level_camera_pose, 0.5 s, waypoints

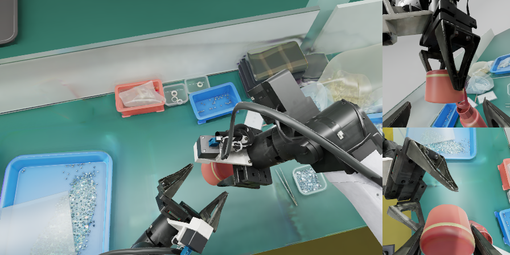R 58 525 138, -61 79 -6, -7 2 100, 57. L 28 547 112, 67 -25 70, 70 53 -48, 91. Camera 810, 0 92 39, 100 0 0
R514631284439579494493502600057 L507637278567475570570553452091

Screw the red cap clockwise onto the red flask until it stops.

R522644301470595504443478579016 L517664294516494599597518485092
